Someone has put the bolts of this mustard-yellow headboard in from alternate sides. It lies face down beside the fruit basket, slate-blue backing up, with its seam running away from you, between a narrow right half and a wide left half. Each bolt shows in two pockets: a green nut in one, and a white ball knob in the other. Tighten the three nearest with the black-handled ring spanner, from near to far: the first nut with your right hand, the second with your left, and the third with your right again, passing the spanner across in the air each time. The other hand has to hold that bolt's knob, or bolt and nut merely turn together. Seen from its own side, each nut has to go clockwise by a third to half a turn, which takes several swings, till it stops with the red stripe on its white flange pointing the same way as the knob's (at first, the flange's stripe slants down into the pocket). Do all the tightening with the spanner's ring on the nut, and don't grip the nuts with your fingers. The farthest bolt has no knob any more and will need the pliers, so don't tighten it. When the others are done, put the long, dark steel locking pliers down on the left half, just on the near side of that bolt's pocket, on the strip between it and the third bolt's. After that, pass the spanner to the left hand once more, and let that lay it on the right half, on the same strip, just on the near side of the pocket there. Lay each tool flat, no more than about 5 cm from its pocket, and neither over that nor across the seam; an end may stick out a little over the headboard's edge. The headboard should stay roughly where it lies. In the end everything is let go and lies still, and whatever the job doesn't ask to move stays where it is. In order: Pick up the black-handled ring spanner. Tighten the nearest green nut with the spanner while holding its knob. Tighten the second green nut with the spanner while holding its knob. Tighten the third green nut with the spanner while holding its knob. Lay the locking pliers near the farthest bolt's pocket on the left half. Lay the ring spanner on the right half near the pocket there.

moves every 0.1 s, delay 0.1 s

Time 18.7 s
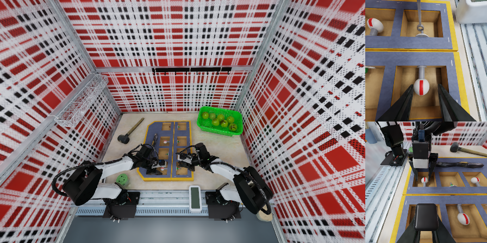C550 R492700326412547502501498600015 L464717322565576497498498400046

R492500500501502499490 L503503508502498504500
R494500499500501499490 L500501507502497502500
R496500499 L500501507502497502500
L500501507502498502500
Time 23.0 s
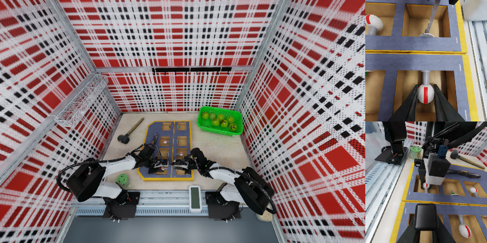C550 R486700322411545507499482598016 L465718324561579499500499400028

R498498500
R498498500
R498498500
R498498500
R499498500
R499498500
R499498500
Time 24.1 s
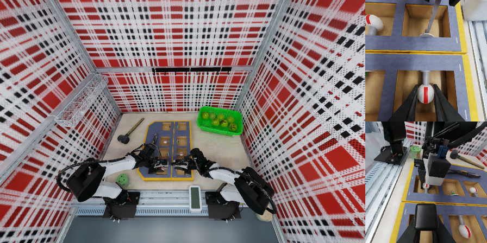C550 R486700322411546508499482598016 L465718324562579499500499400028

R500502500488499499490
R500506499477498497490
R500505501468497497490
R501504501463496498490
R502504503463496499490
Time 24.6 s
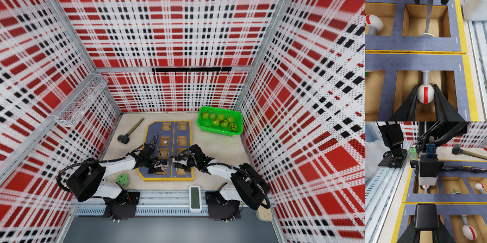C550 R485700325412547501500499600015 L465718324562579499500499400028

R503504504463497500490
R503505504463497500490
R503505504463497500490
R503505504463498500490
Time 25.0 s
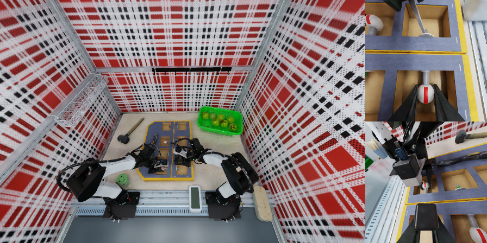C550 R485701330412545484500534594016 L465718324562579499500499400028

R504505503463498500490
R503506504464498500490
R503507505464499501490
R502508507471499501490
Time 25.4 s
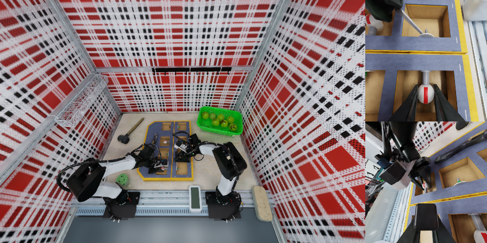C550 R485704334412539473501558581016 L465718324562579499500499400028

R501509510478500501490
R503504506493500501490
R505500502506501501490
R508498498512500501490
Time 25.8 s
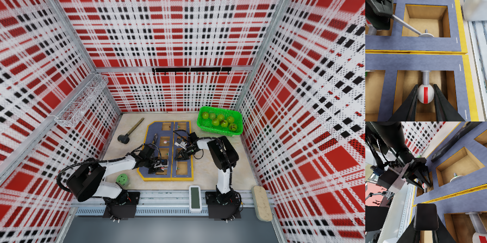C550 R486706336412533466501573568016 L465718324562579499500499400028

R511497496514500500490
R513498494509500499490
R515499493504501499490
R512497499502501499490
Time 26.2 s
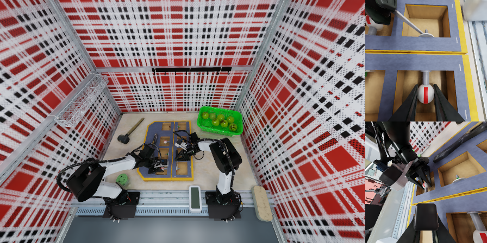C550 R486704335412535469499565576016 L465718324562579499500499400028

R511495504501501500490
R508498502499501500490
R506501500498501500490
R505501500
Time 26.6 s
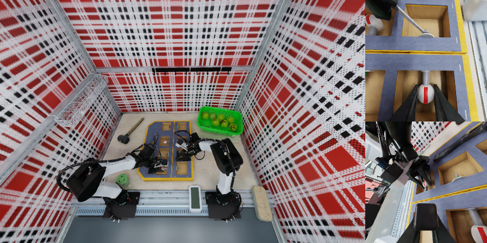C550 R488704335412536469500564577016 L465718324562579499500499400028

R505501500
R505501500
R505501500
R505501500
R505501500
R505501500
R504501499
R502501498
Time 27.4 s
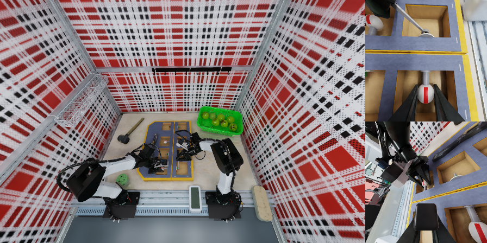C550 R488704335412536470501565576015 L465718324562579499500499400028

R501501497
R501501498
R501501498
R501501498
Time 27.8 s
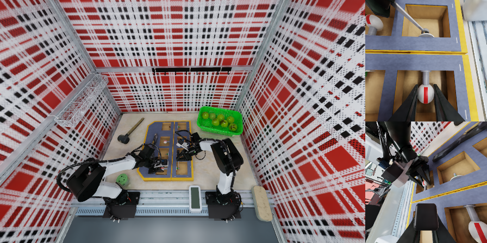C550 R489704335412536470500564576016 L465718324562579499500499400028

R501502498
R500502498
R500502498
R500502498
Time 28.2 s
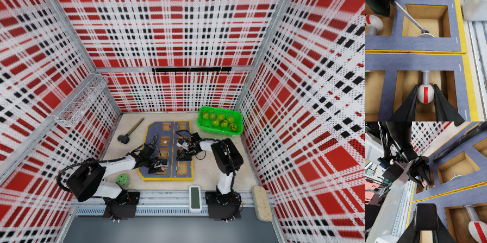C550 R489704335411535470500564577016 L465718324562579499500499400028

R500502498
R498499500511500498490
R496497502523501498490
R496492500532502498490
R496488501539503498490
R496489500539504498490
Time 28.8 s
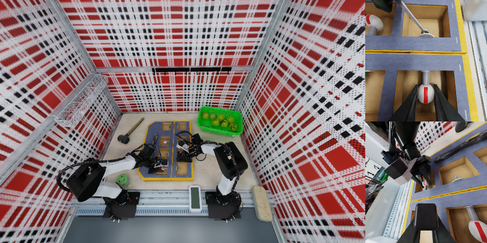C550 R489702333411540478499546589016 L465718324562579499500499400028

R497490500539505498490
R497491500539505498490
R497491500540506499490
R497491500540507499490
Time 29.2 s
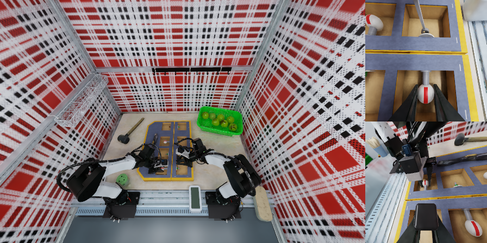C550 R489700328411545491499518598016 L465718324562579499500499400028

R498491501540507500490
R497490496538505502490
R496488491537502504490
R499495490526497505490
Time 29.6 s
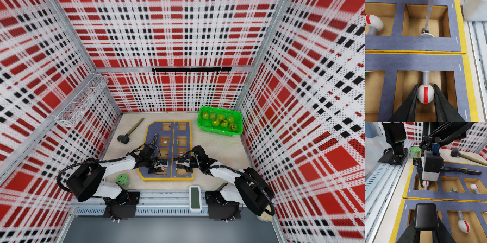C550 R489700322411545506498484599016 L465718324562579499500499400028

R504503491516493506490
R502501498507495504490
R500499501502499502490
R497496502
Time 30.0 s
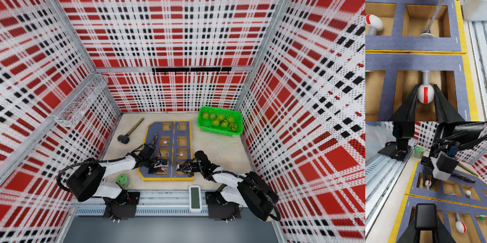C550 R490701319409541508494469595015 L465718324562579499500499400028

R497496503
R497496503
R497496503
R497496503
R497496503
R497496503
R498497503
R499497503
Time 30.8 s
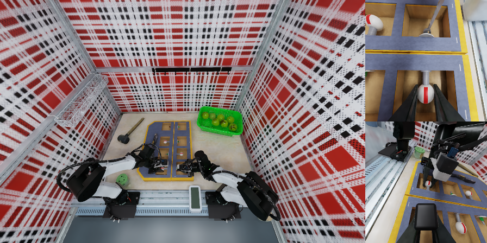C550 R490701319409541508494469595016 L465718324562579499500499400028

R499497503
R499497503
R499497503
R500498502
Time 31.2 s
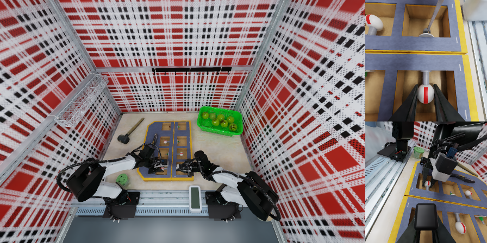C550 R490700320409541509495469595016 L465718324562579499500499400028

hold
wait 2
R498498501501501500490
R496497502501502501490
R494498503502504500490
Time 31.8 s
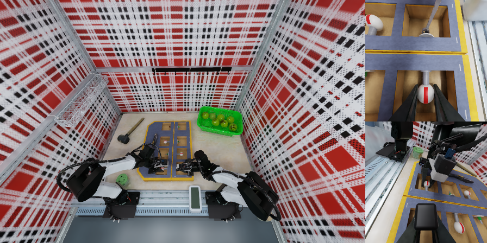C550 R489700320409541510496469595016 L465718324562579499500499400028

R493498504502505499490
R493499504504506499490
R493498506504507499490
R492498504505507499490
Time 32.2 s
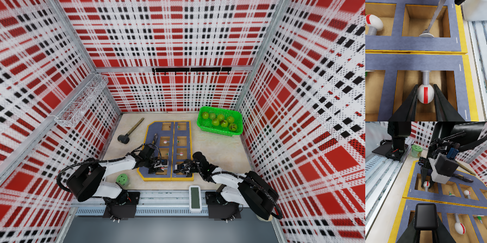C550 R488700320410543513498468595016 L465718324562579499500499400028

R492499503505506498490
R494499501504504499490
R497499500502501500490
R499498500
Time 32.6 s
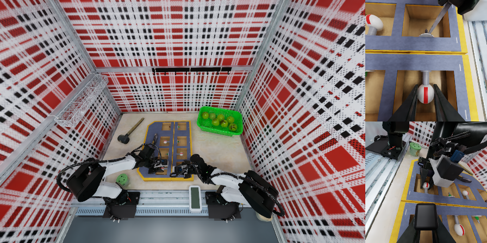C550 R485701319412544518500464593016 L465718324562579499500499400028

hold
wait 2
R501504498487498498490
R502509495474495496490
R502506498465494497490
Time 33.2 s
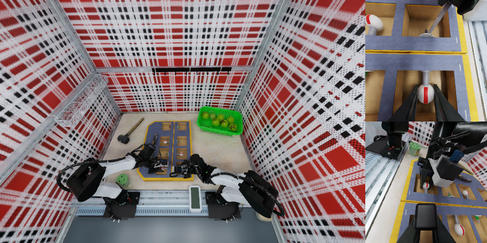C550 R485701320412546515500470595015 L465718324562579499500499400028

R502505499461494498490
R502505500461495498490
R503504501462496499490
R503505501462496499490
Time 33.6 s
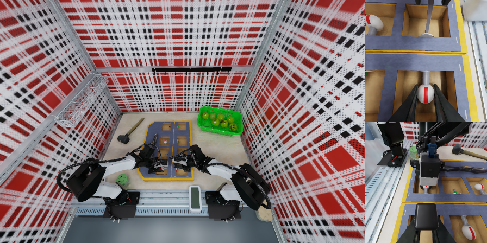C550 R485700324412548501500498600015 L465718324562579499500499400028

R503504502462496500490
R503505502462497500490
R503505502462497500490
R504505502462498500490
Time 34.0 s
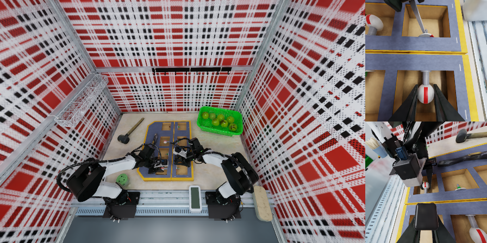C550 R485701329412546486500530596015 L465718324562579499500499400028

R504506502461498500490
R504506503462498501490
R504507504463499501490
R503508507469499501490
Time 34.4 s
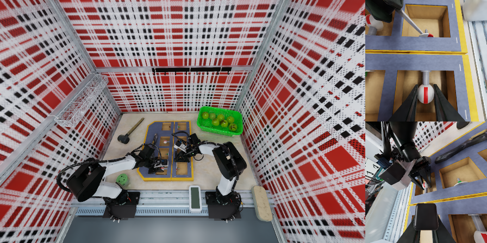C550 R485704334413540472500558581015 L465718324562579499500499400028

R501509509476500501490
R504505505492500501490
R506500501507500501490
R508498497512500501490
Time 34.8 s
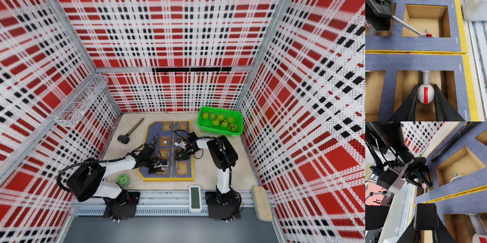C550 R485706336413533465501573568015 L465718324562579499500499400028

R511497494513500501490
R512498494509500500490
R513499493504500500490
R511497498502500500490
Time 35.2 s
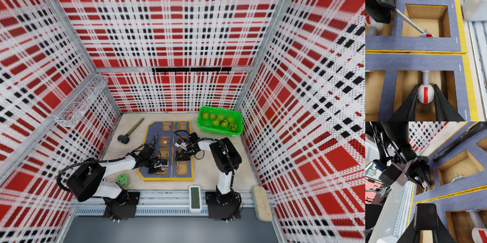C550 R487705335413537468500566575015 L465718324562579499500499400028

R509494503502501501490
R505498500500500501490
R502501497498499501490
R502501498
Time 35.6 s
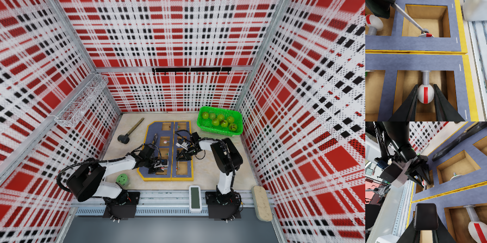C550 R488704335412537469501565576016 L465718324562579499500499400028

R502501498
R502501498
R502501498
R502501498
R502501498
R502501498
R501501498
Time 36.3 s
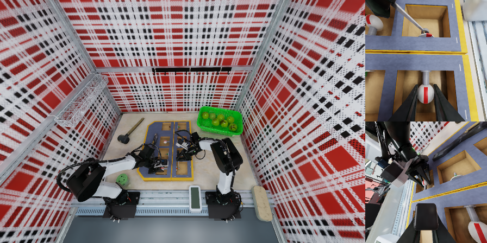C550 R489704335413537469500564577016 L465718324562579499500499400028

R501501498
R500500498
R500500498
R500500498
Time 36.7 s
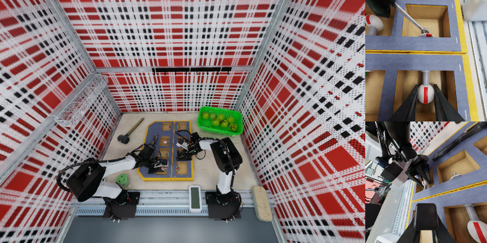C550 R489705335412536469500565576016 L465718324562579499500499400028

R500500498
hold
R498498501512501499490
R496495503524502499490
R497491500533503499490
R496487500540504499490
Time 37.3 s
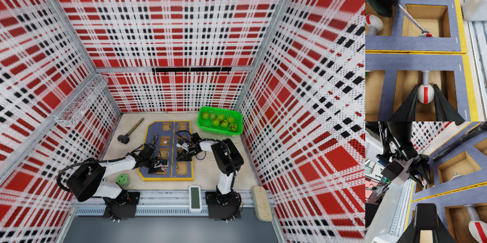C550 R489704334412538471499559581016 L465718324562579499500499400028

R497488499540504499490
R498490499539505499490
R499491499539506499490
R500491499540506500490
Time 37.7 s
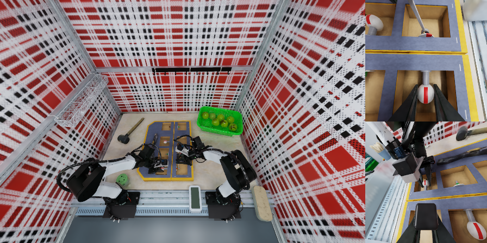C550 R488701330412545485499529596016 L465718324562579499500499400028

R500491499540507500490
R500491500540507500490
R498490495538505503490
R498489491537502505490
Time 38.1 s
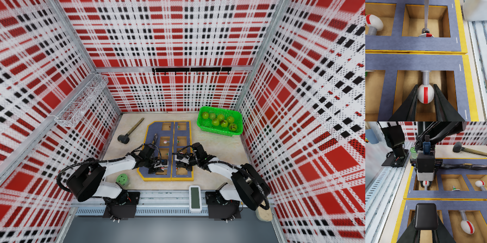C550 R488699323412547502498491600015 L465718324562579499500499400028

R502492491529498508490
R505493492520494510490
R503496498510496507490
R501499501503499503490
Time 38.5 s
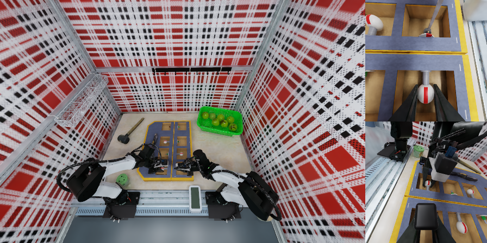C550 R489700320410543507495473596015 L465718324562579499500499400028

R499499502
R500499503
R500498503502502501490
R500497502502502501490
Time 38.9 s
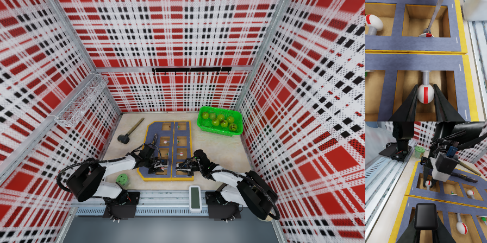C550 R490700320410543506494472596016 L465718324562579499500499400028

R500497502502502501490
R500497503502502501490
R500498503502502501490
R500498502502502501490
R500498502
R500498502
R500499502
hold
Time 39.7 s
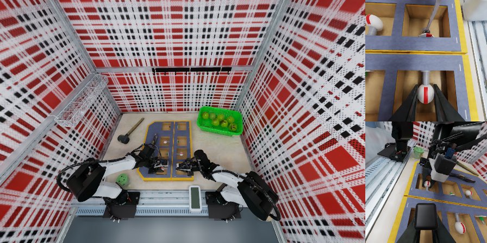C550 R490700320409542508495471596016 L465718324562579499500499400028

hold
hold
hold
R498499501500501500490
R495497502500503501490
